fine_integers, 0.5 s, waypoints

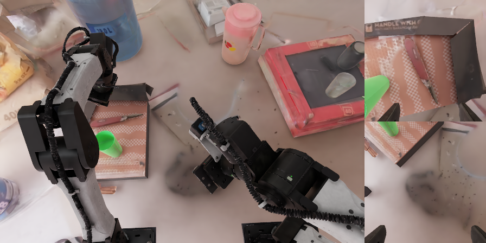R 197 -38 376, 37 38 -85, 69 -72 -2, 94. L 459 305 273, 13 36 -92, 97 -24 4, 64. Camera 59 14 911, 41 3 -91, -4 -100 -5
19716,-3788,37617,-26255,-10448,-7349,9400,45881,30451,27284,-22683,-17899,-4862,6418

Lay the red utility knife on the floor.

18561,3134,34531,-24478,-12493,-7934,9400,45988,31333,20064,-19311,-20409,-3954,6430
